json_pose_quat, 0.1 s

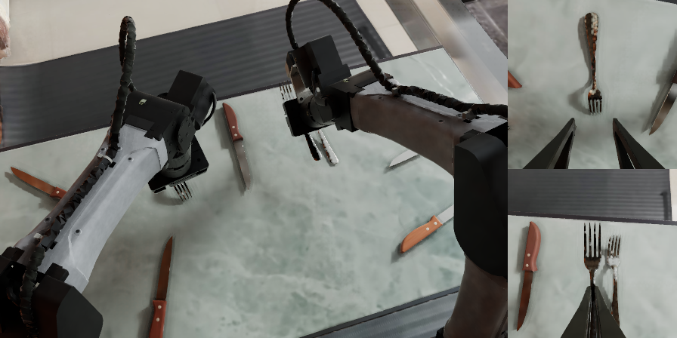R 484 -238 63, 50 3 -86, 6 -100 0, 7. L 427 27 68, 23 9 -97, 20 -98 -5, 52. Camera 91 -22 701, 43 -13 -89, -29 -96 0
{"right": {"position": [0.484, -0.238, 0.063], "rotation": [0.008, -0.965, -0.029, -0.260], "gripper": 0.007}, "left": {"position": [0.427, 0.027, 0.068], "rotation": [0.036, -0.988, -0.094, -0.119], "gripper": 0.052}}

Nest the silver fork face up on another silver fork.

{"right": {"position": [0.483, -0.245, 0.060], "rotation": [0.000, -0.966, -0.027, -0.256], "gripper": 0.000}, "left": {"position": [0.428, 0.025, 0.074], "rotation": [0.016, -0.986, -0.116, -0.122]}}
